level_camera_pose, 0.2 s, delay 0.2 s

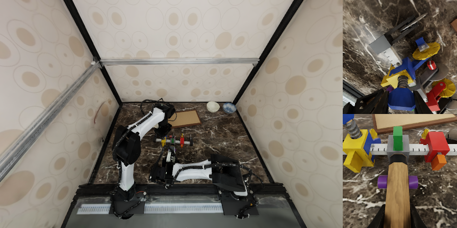R 1 742 248, 5 61 79, 100 2 -8, 28. L -52 671 359, -2 99 -10, 61 9 79, 34. Camera 799, 0 77 63, 100 0 0
R500686312505561579600502492028 L487668340498599490561509579034

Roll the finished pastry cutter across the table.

R500686312505561579600502492000 L487669340498600490561509579029
